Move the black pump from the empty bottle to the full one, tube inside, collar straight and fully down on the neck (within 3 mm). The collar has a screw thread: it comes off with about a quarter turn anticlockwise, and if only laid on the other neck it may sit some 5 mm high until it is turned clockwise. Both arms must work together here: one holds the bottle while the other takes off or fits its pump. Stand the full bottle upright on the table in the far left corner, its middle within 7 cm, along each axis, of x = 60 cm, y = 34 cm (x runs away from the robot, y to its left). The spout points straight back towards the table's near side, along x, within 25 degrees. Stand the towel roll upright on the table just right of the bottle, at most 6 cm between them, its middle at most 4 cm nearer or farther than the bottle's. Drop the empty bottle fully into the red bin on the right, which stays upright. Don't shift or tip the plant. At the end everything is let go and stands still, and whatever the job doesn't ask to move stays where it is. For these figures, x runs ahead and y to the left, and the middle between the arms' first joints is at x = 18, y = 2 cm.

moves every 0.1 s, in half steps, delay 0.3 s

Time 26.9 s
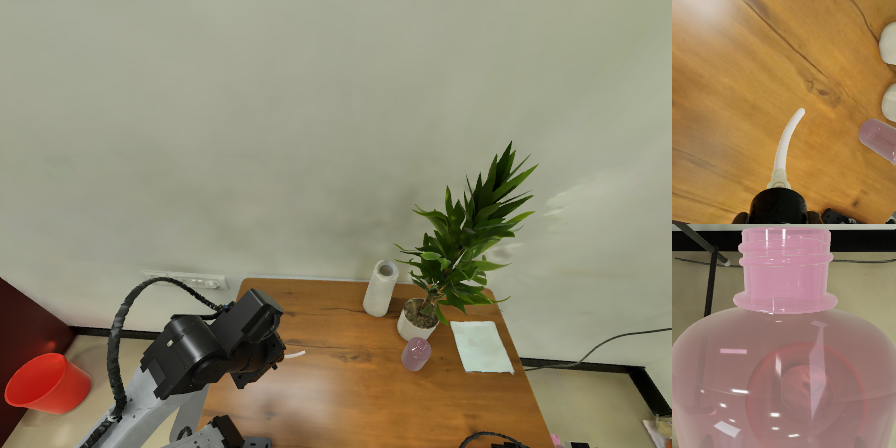C546 R665757268495581559600507499061 L476653305525592529575462555025

R516488496499500492500
R507492497
hold
hold
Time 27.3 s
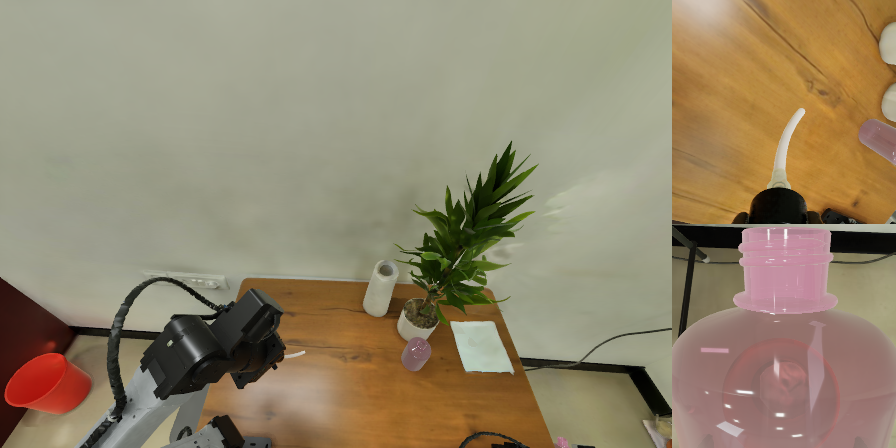C546 R668755267501581559600501498061 L476653305525592529575462555025

hold
hold
R498500501501500502528
R496500501501500502528
R498500501501500502517
